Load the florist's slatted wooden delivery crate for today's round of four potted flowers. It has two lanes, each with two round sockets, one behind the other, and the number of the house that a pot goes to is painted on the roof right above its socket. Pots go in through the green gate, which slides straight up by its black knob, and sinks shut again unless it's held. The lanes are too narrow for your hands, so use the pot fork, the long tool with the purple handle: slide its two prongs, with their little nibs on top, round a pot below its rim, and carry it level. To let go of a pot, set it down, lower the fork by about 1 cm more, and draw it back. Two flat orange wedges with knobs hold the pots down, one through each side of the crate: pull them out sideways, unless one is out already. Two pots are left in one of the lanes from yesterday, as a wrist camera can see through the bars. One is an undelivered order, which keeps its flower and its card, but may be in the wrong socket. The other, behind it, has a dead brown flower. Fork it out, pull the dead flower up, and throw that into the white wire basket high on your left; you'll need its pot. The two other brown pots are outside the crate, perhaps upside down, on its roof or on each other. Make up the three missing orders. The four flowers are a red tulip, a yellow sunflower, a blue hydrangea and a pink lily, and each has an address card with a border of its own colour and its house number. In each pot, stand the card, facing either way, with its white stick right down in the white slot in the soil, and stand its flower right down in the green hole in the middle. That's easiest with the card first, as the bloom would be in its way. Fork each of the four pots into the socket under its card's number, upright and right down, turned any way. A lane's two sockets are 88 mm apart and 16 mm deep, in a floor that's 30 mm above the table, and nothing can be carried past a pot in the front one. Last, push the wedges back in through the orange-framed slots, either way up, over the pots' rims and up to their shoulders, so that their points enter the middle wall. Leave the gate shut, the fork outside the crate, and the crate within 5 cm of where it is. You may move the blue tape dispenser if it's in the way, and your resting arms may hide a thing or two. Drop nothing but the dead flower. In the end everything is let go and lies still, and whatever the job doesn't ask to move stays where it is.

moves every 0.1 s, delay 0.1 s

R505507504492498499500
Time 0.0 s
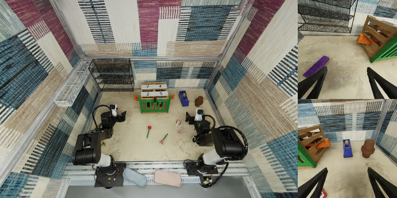C550 R586697379497516599600506502093 L438698383525535590597487478093

R510514507485495498500
R518507515482495497495
R520498520483493497495
R519497520482492497495
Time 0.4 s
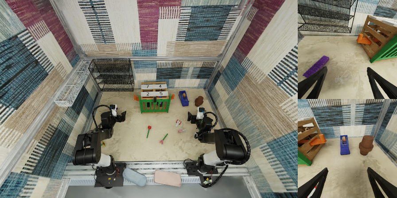C550 R592698383496528596600505502089 L438698383525535590597487478093

R518501517481492497500
R518504515480492497500
R518503515480492497500
R519505515479492498494
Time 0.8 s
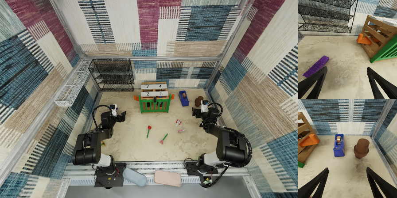C550 R601695391494542590600502506087 L438698383525535590597487478093

R519507514478492498494
R519507513478492498495
R519505512479493498500
R518503512482494498500
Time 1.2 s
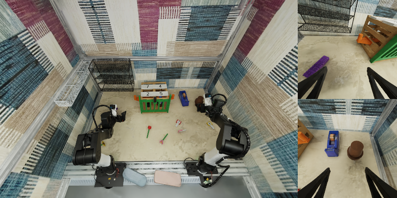C550 R609694398492558581599500510081 L438698383525535590597487478093

R516501511485494499500
R513500509488495499500
R509499506491496500500
R504502506494496500500
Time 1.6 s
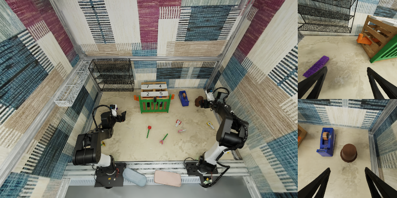C550 R615693403491567573599499513081 L438698383525535590597487478093

R501504507495497501500
R500506508497497501500
R499504509498498501500
R499501509
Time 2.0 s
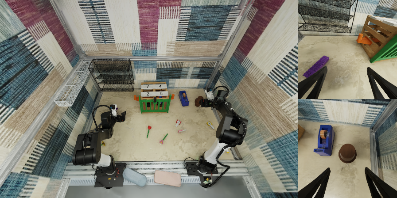C550 R616696404490571570599500514081 L438698383525535590597487478093

R499498511500498500500
R500498512500498500500
R500498510
R500498507
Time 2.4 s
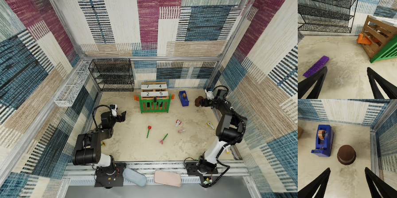C550 R616696407489571570599501514081 L438698383525535590597487478093

R498497504
R498496504
R498496504
R498496505
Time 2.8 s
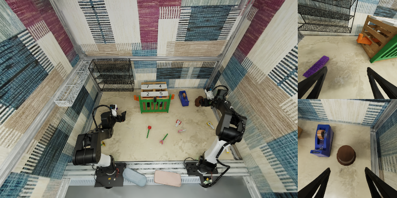C550 R617697407489571569599501514081 L438698383525535590597487478093

R498497504
R498499502
hold
hold
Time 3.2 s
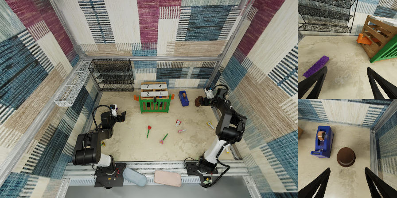C550 R616696408489571570599500515081 L438698383525535590597487478093

hold
hold
hold
R498503508
R496507516501500499500
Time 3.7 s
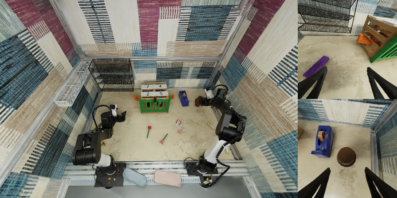C550 R616696408489571569599500516081 L438698383525535590597487478093

R495512520
R496513519
R501510516
R505504514502503498500
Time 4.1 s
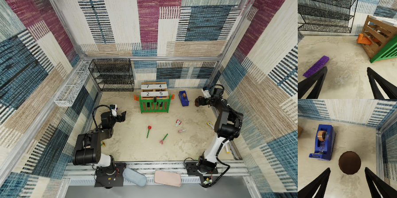C550 R613702413486572568598501519081 L438698383525535590597487478093

R506501512502503498500
R505500511502503499500
R504503510502503499500
R503505509502503499500
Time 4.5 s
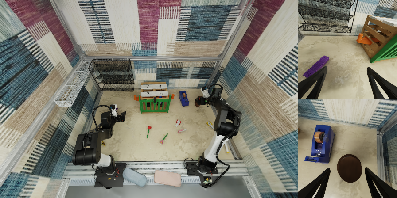C550 R613703415486572568598501519081 L438698383525535590597487478093

R503505509501503499500
R504503508501503499500
R505500507502503499500
R505498505502503499500
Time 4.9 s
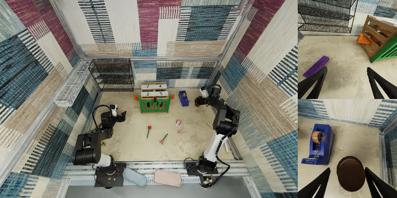C550 R612705417486572568598501520081 L438698383525535590597487478093

R506498504502503499500
R505498503502503499500
R505498503502503499500
R505499502501503499500
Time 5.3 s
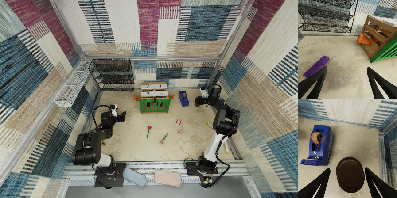C550 R613704418487571569598500519081 L438698383525535590597487478093

R503500501
R502501500
hold
hold
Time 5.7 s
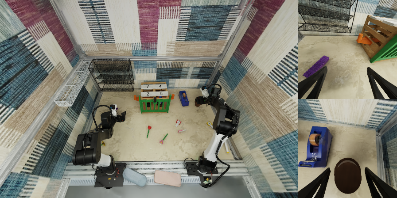C550 R614704418489571569599499517081 L438698383525535590597487478093

hold
hold
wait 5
R500501499500500500460 L509498490497505496500
R500501499500500500460 L519496479494509492500
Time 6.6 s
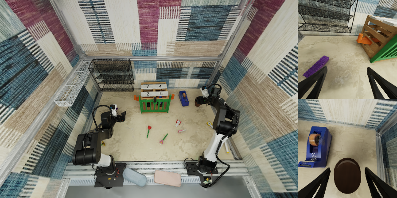C550 R614704418489571569599499517062 L438698383525535590597487478093

R500501499500500500460 L527487471495513489500
R500501499500500500460 L531479467496515488500
R500501499500500500460 L531479468496515487500
R500501499500500500460 L531481467495515487500
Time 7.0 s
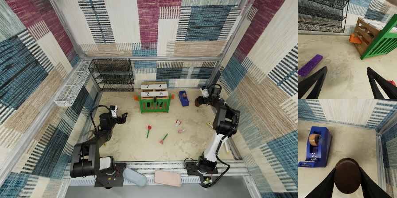C550 R614704418489571569599499517053 L445691375538533586592479468093

L531483465494515487500
L530484466494515487500
L532482465494516487500
R499501499 L532481465494516487500
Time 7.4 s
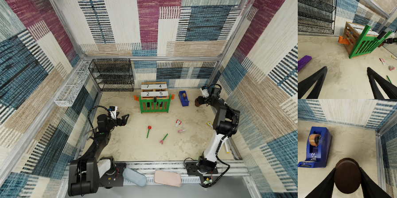C550 R614704418489571570599499517053 L451683366551529581585469457093

R499501498 L531481466494516487500
R496489496499500503490 L533474463495517486500
R492476494498500506490 L536468460496518485500
R478462482498500513490 L540461456497520484500
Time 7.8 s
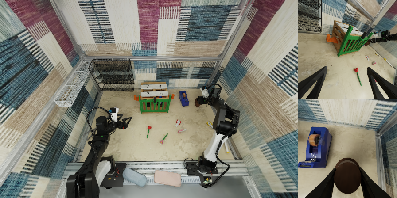C550 R614704418489571569599500516053 L460677356565525571574458447093

R465449471499499520490 L540456455497520483500
R458444466502499522490 L535459460497518484500
R457447467504498521490 L530463465496516486500
R459456470503498521490 L526467468496514487500
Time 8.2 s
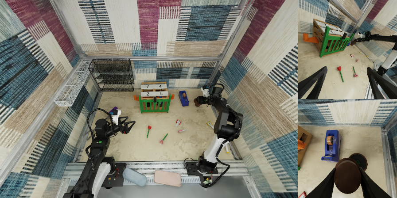C550 R604693409477569569597517515053 L471665344580514559557448436093

R461464472502498521490 L525466469497514488500
R462466472502499521490 L525465469499513488500
R463464472502499520490 L524465471499513489500
R463460473504499520490 L524463470501513489500
